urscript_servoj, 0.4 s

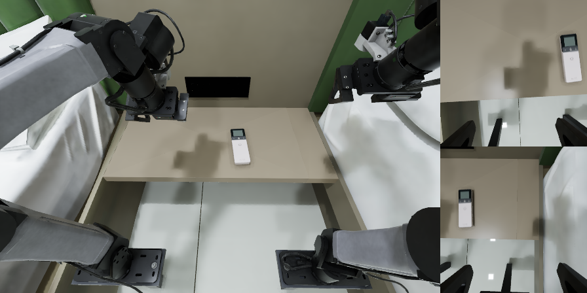R joints -13 76 100 -85 -6 -13, 272 -289 319, 49 1 -87, 3 -100 0, 92. L joints -25 80 85 -71 -7 -22, 294 142 242, 42 -4 -91, -4 -100 3, 92. Camera -82 -5 570, 65 1 -76, 1 -100 -1
servoj([-0.2223, 1.3208, 1.7367, -1.4775, -0.1100, -0.2200]) # right
rq_move(0) # right
servoj([-0.4312, 1.3958, 1.4922, -1.2456, -0.1301, -0.3756]) # left
rq_move(0) # left

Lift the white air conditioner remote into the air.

servoj([-0.5886, 1.5161, 1.4813, -1.1592, -0.2099, -0.5640]) # left
